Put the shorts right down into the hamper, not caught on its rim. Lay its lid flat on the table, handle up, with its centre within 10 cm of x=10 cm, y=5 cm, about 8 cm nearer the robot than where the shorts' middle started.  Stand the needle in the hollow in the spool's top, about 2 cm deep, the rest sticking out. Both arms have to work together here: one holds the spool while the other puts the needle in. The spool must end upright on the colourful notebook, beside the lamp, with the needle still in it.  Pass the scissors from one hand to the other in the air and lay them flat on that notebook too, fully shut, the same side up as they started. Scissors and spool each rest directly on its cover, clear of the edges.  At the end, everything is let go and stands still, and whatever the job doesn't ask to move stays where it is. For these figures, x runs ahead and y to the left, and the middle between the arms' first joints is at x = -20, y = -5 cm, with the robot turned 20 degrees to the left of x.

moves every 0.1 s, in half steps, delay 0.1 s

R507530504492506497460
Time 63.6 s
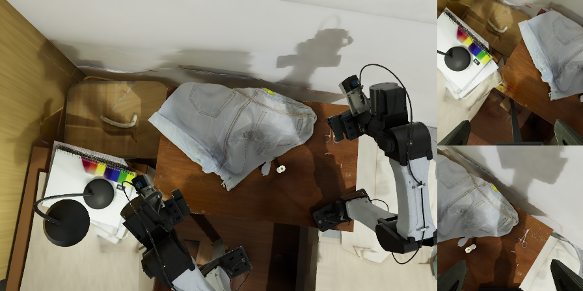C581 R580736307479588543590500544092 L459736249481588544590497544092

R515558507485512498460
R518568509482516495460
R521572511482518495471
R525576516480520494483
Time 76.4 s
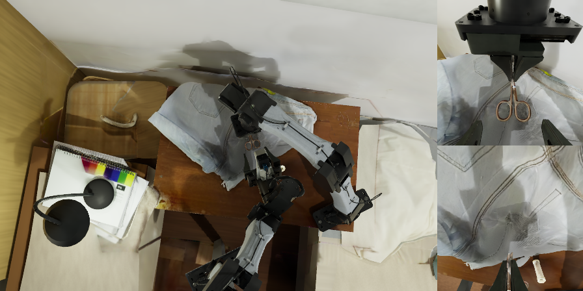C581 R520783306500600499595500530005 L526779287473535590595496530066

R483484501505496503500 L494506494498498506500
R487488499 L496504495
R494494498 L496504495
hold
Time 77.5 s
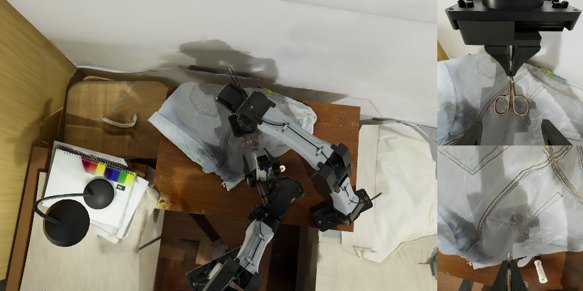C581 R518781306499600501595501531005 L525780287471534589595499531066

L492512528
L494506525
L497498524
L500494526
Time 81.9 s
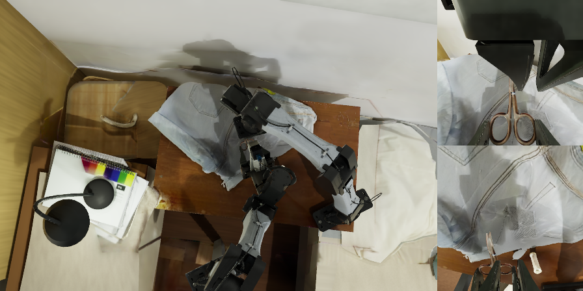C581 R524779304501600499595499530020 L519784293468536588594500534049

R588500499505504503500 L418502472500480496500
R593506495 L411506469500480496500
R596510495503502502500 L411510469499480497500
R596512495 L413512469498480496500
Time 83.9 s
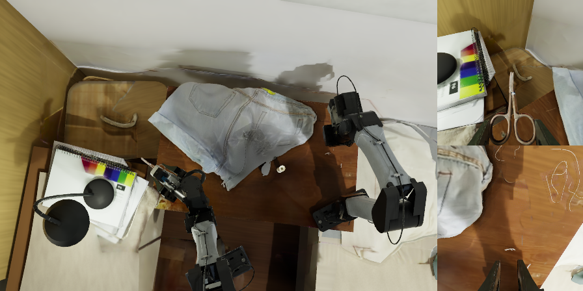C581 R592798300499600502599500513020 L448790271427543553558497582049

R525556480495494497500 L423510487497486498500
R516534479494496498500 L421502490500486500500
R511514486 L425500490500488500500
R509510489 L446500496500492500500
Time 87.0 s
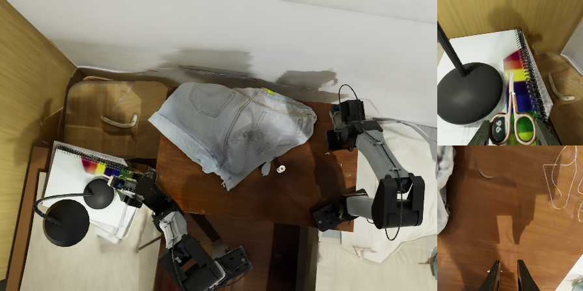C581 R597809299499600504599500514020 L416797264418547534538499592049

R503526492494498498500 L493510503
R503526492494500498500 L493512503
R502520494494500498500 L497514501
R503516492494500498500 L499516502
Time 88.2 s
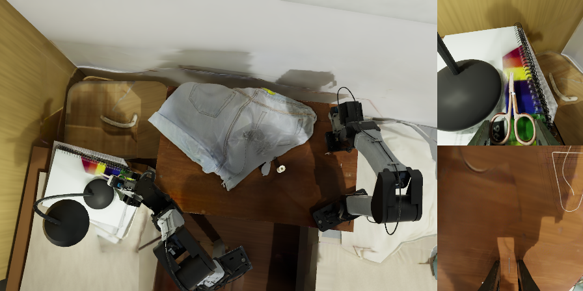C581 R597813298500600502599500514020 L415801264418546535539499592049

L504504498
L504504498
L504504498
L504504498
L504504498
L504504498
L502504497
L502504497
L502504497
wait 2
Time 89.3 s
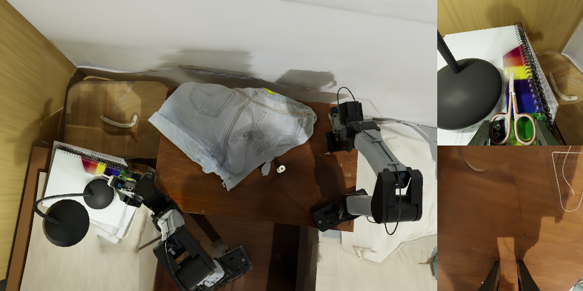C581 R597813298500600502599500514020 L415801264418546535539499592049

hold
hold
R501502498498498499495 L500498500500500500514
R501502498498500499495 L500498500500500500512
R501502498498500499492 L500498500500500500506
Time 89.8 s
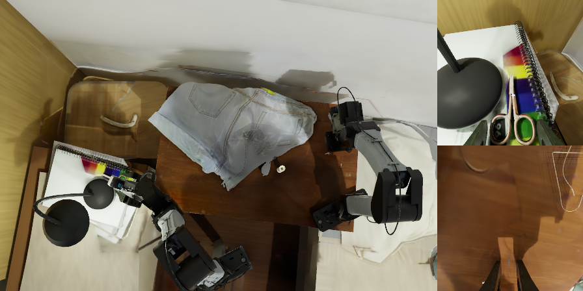C581 R597813298500600502599500514018 L415801264419546535539499592058

R501502498498500499493
R501502498498500499494
R501502498498500499495
R501502498498500499495
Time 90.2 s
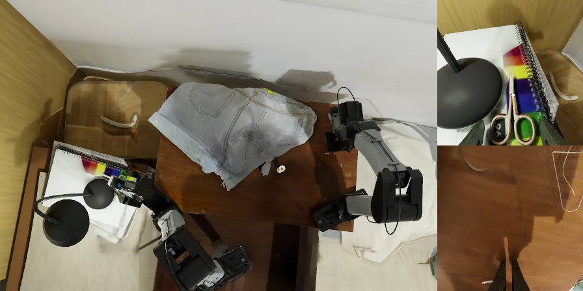C581 R597813298500600502599500514006 L415801264419546535539499592062

hold
hold
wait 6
R497462501502496504500 L503462502
R493422503507492507500 L507424500502502501500
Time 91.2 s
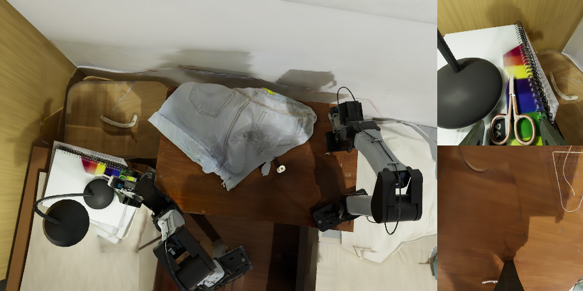C581 R597813298500600501599500514001 L416801264419547534539500592061

R484410518519486515500 L532418509507514504500
R472410544535482523500 L554426520513524509500
R469430535532480525500 L569464515507530504500
R463444524527478529500 L584496513500536500500
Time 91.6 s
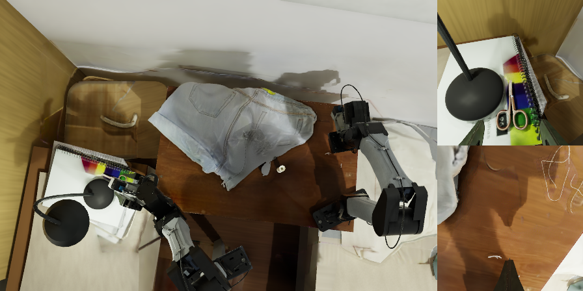C581 R597804297497600506598502520001 L420791262420546539543499590061

R462450523528476530500 L589500514500538500500
R461452520528476530500 L589496516502538501500
R459454519527476532500 L591494517505540503500
R459458516527474532500 L591494517505540503500
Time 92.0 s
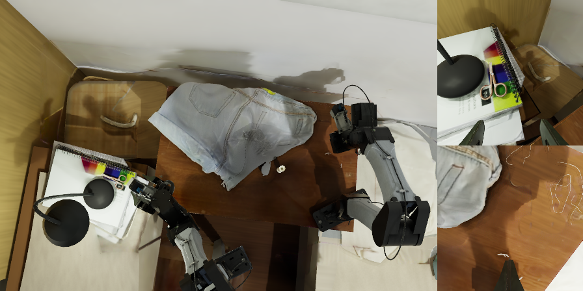C581 R594798300485598515595510530001 L434792263429547552559499581061

R459462512526474531500 L589496516503540502500
R459462509526474531500 L590496515503540502500
R457462508527474532500 L593498514503540502500
R457462508527474532500 L591500513503538502500
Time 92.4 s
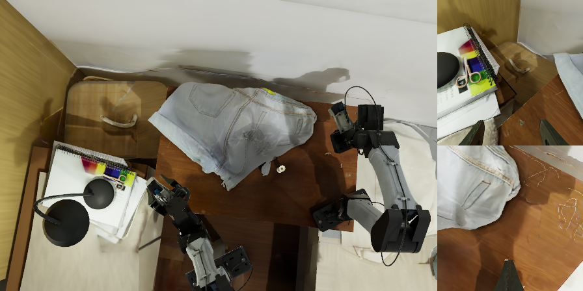C581 R590794302473593523590517540001 L448792264440545566573498568061

R455460507527474532500 L592500511502538501500
R455458507527472532500 L593502510502538501500
R456458505527474532500 L590502508503538499500
R456458505527474532500 L591506506502538501500
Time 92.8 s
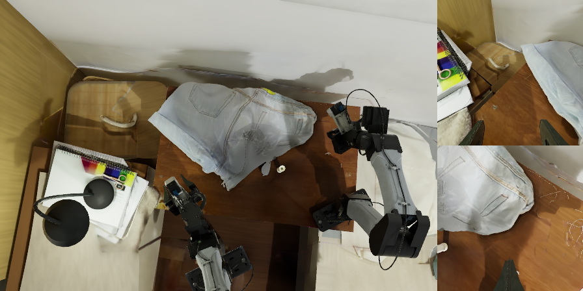C581 R586791303460587529583521551001 L463791265454544577585498552061

R457456504529472533500 L596506506500538500500
R457456504527472532500 L592506504500536500500
R457454504529472533500 L591504503500536500500
R456452505529472533500 L591506503500536500500
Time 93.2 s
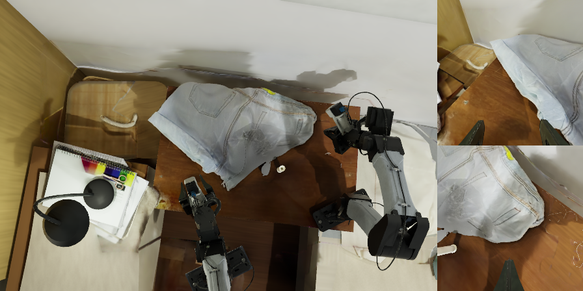C581 R583788305447578533574525562001 L477792266470543585594498534061

R458454502529474533500 L591508503500536500500
R458456502529472533500 L592508501500536500500
R458456499526472533500 L593508500502536501500
R458456499526472533500 L588504499503534499500
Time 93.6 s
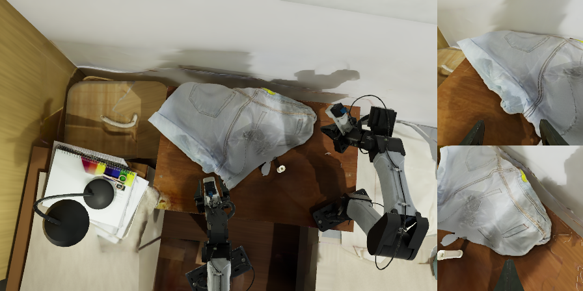C581 R579784306435567535564524573001 L492793266487544589599498515061

R460456500526474533500 L587504501503534499500
R461454499526474533500 L590506500502534501500
R462456497525474532500 L588510499500534500500
R462454497526472533500 L587510498500534500500
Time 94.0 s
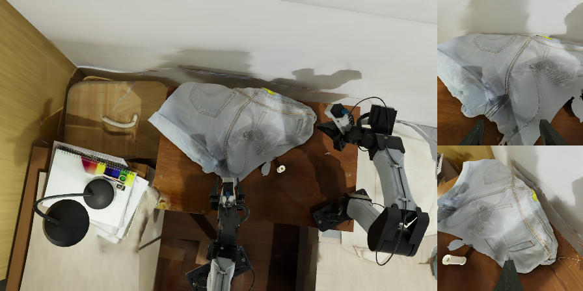C581 R575780307424556534553522582001 L507793267505542591600498496061

R463454498526472533500 L588508499500534500500
R464452496526474533500 L588506499499534502500
R464448496528474534500 L592502501502536501500
R464446496528472534500 L596492509506536499500
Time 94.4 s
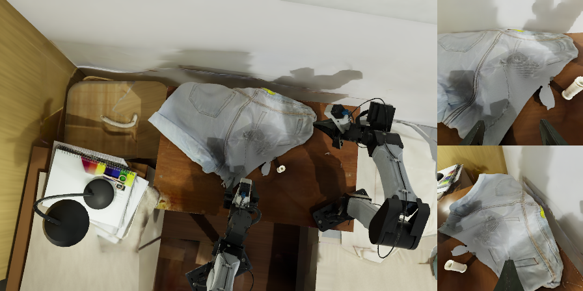C581 R571777309415543531542518589001 L520796265520544588598499478061

R464450494525472535500 L597486512506536499500
R467448496526474533500 L591486510506534499500
R468446494526476531500 L582484509507532497500
R469450492521476527500 L573486508507528497500
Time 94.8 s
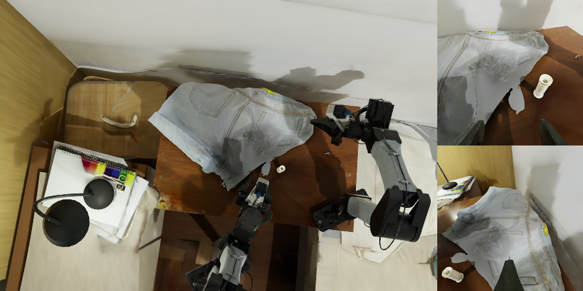C581 R568774310409530527532513594001 L533797266535543583592499462061

R472452492518478523500 L564486508505524496500
R475454494518482521500 L556486509504520498500
R478450498519484519500 L548484510505518496500
R478450498518482521500 L537484509507512497500
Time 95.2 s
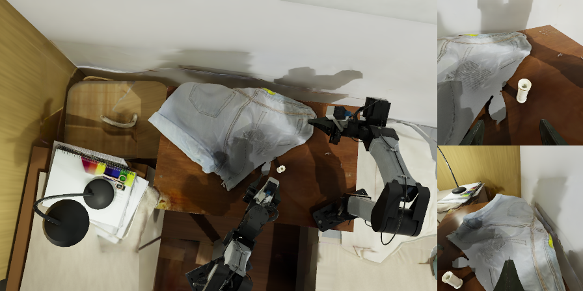C581 R566773310405523522525510596001 L540797266543543579588499452061

R476452497517482522500 L528486508507510497500
R477448499521480523500 L522486507504506498500
R475448494515480524500 L519486507504506498500
R475452494513478525500 L518484509504504498500
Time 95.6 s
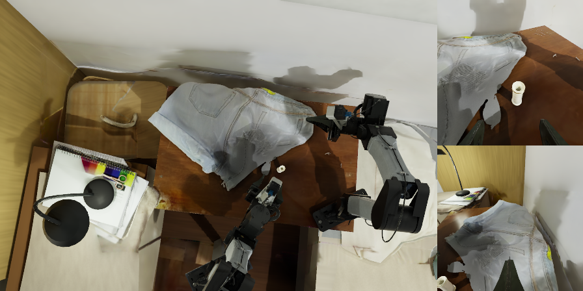C581 R564770311403516519520503598001 L542797266546543578587499450061

R481454493510482521500 L518484509505504496500
R485462490504486517500 L515488507
R489462491506488513500 L508496503
R488466490502490511500 L506498502
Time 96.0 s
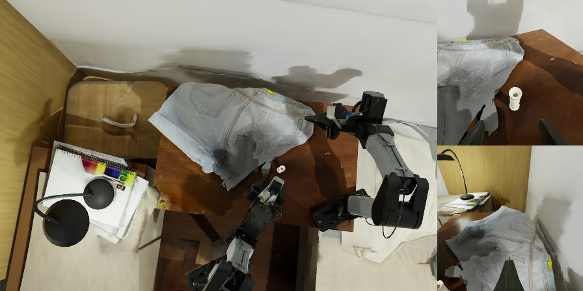C581 R563769311402510515516500599001 L544796267547541578586499449061

R489468491502490511500 L503498502
R489468491502490511500
R491472492504492509500
R495476497504494505500
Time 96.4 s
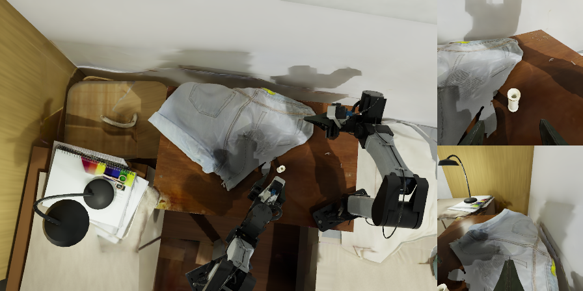C581 R562767310401507513513501599001 L545796267548541578586499448061

R498484496
R500488500
R500494500510500499500
R500498500507500500500
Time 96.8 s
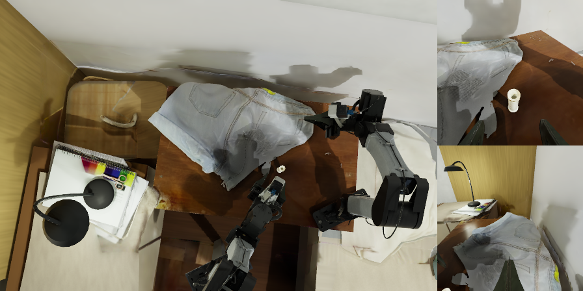C581 R561765310401505511511502599001 L545796267548541578586499448061

hold
R499504497
R499506497
R499506497
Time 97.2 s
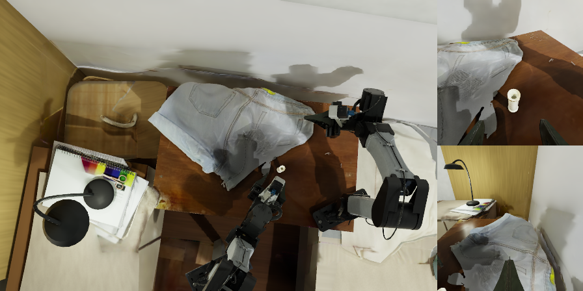C581 R561764310401505511511498599001 L545796267548541578586499448061

R500506496
R500508496
R500508496
R499506497
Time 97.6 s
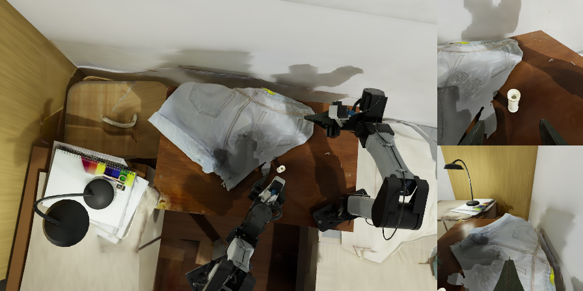C581 R561764310401505511511498599001 L545796267548541578586499448061

R499504497
hold
hold
hold
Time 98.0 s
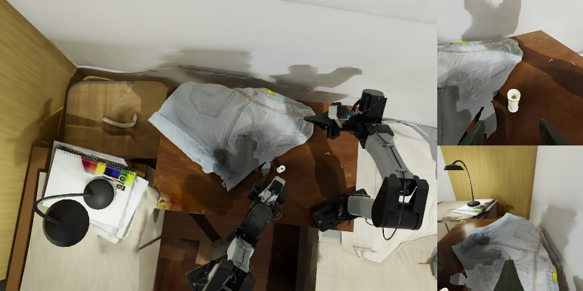C581 R561764310401505511511500599001 L545796267548541578586499448061

hold
L511520512500502500482
L521536523499502502482
L519544519495502504492
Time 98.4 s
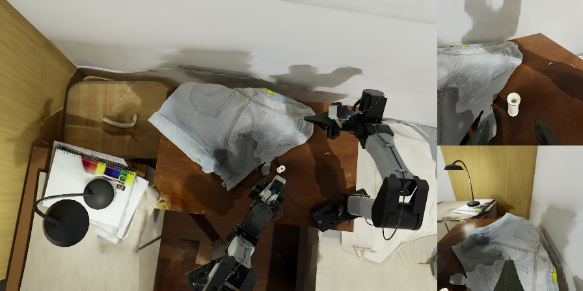C581 R561764310401505511511500599001 L546796269548539578585499448048

L518538516
L517526518
L517526518
L511520509
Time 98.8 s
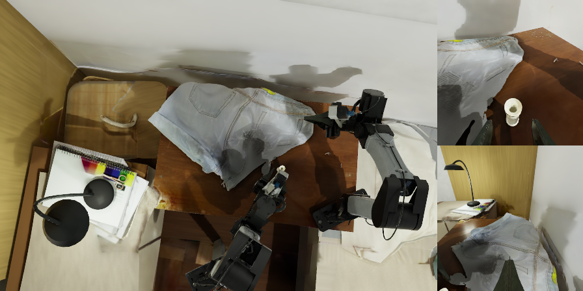C581 R561764310401505511511499599001 L549802273548540578585499448044

L509516508
L509512508
L508514510
L508512510
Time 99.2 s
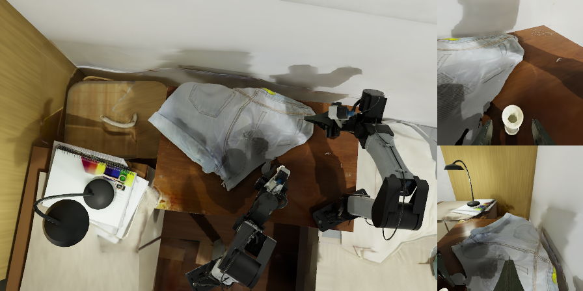C581 R561764310401505511511499599001 L551805275548541577585499447044

L508512510
L509512508
L505510503
L501508498
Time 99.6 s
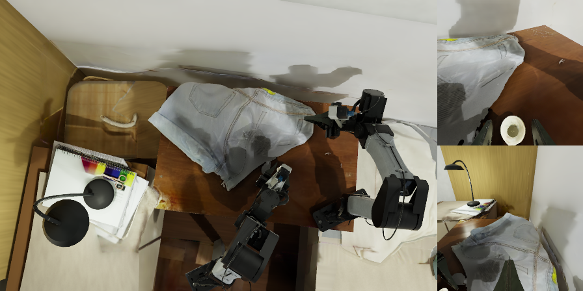C581 R561764310401505511511499599001 L552806277548541577585499447044

L499506497
L499504497
L499504497
L499504497
L499504497
L499504497
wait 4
L498502499500500500465
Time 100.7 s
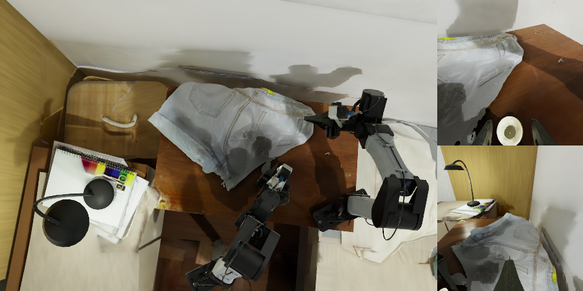C581 R561764310401505511511499599001 L553806277549541577585499447044

L498502499500500500465
L498502499500500500485
L497502498500500500492
L498502499500500500492
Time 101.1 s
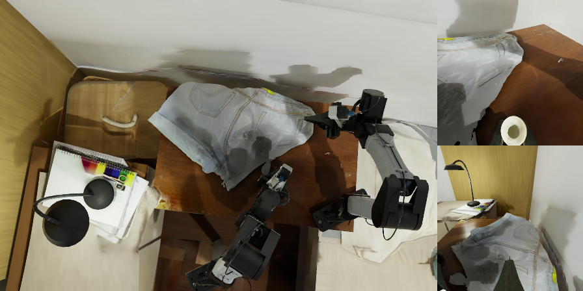C581 R561764310401505511511499599001 L553807277549541577585499447018

L497502498500500500491
hold
L497502498
L497502498
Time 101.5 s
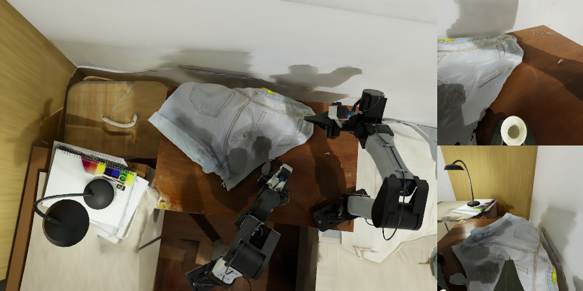C581 R561764310401505511511499599001 L553806277549540577585499447018

L497502498
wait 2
L496472502
L493442507
L495418511501502498490
L487406539509506494490
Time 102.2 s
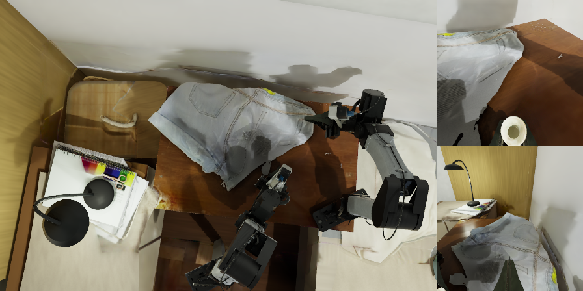C581 R561764310401505511511499599001 L551805275547546575585499447018

L481408564512510493490
L476414575512514493490
L492428554513516494490
R479502503 L493434555514518492490
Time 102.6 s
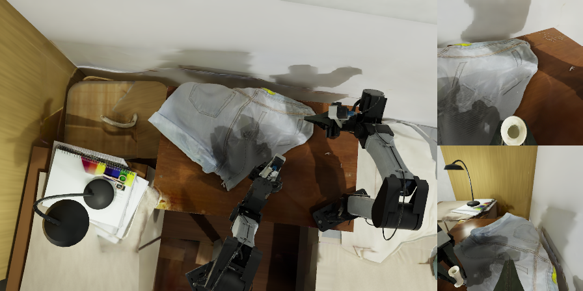C581 R561764310401505511511499599001 L545797284547546575585499447018

R456502505 L486444562510520495490
R442506498473502502500 L472446577510520495490
R458518499446506503500 L484458559509518496490
R456522513450510501500 L486468552507520497490
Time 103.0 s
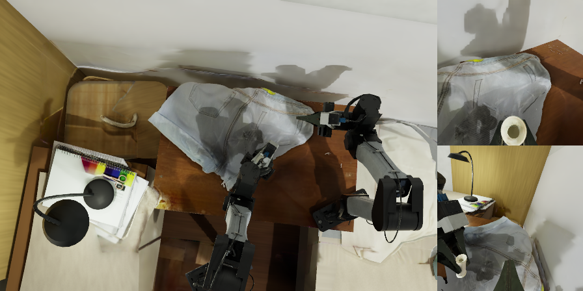C581 R554762309400503508507480598001 L539791294551543574583499444018

R445524519462510500500 L482470558504522498490
R434524522472508499500 L469464575506520499490
R453524522477510499500 L480462558508518498490
R460522526482512498500 L481460556509518496490
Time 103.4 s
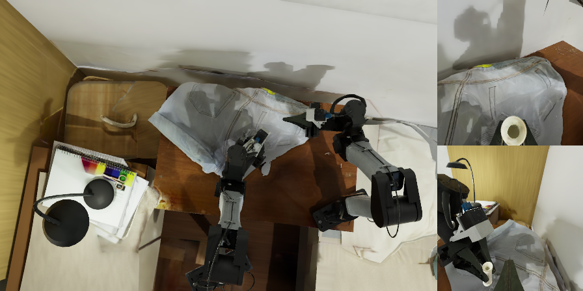C581 R544763309400503506506493600001 L533790303555544571579498439018

R462518526487510499500 L481466556507520497490
R462518526491508499500 L476466560507518497490
R468512527494508498500 L478466553508516498490
R476506527496508500500 L488466537508514498490
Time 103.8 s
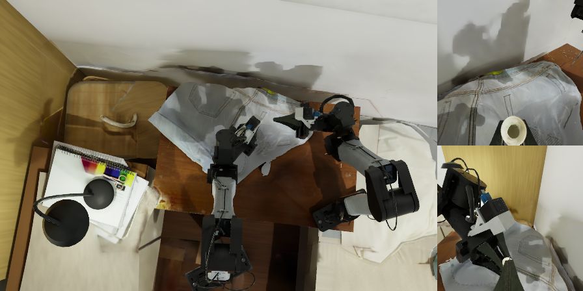C581 R538766309400504507507498600001 L528788312559543568576498435018

R475502529498508499500 L497472524508512498490
R473502528500508500500 L502476515507508497490
R473502528500506500500 L504480509504506498490
R476502527500506500500 L502482511504506498490
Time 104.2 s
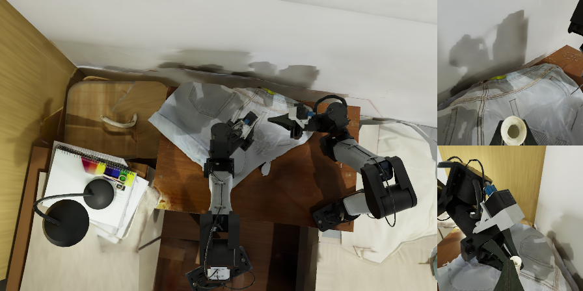C581 R534767309400505508508499600001 L527787314562542566574499432018

R479500529500506500500 L502480511504504498490
R478500527502506501500 L502480511504504498490
R478500527502506501500 L500484507
R481500526 L500490504
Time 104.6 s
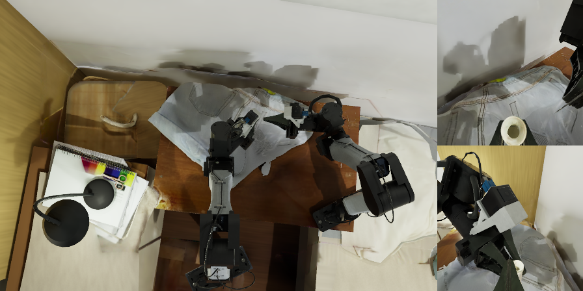C581 R531768310400505508508499600001 L527785315563541566573499431018

R487498525 L499496502
R491496525
R494496525
R495496523
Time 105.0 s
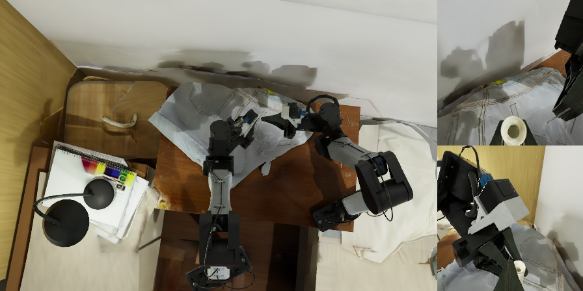C581 R530768310401505509509500600001 L527784316564541566572499431018

R493496522
R493496522
R496498517
R499500509
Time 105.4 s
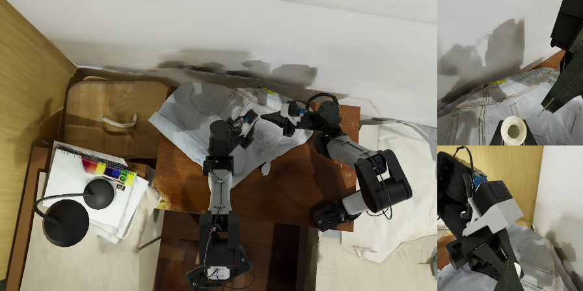C581 R529768312401504510510499599001 L527784316564541566572499431018

R500500504
hold
hold
hold
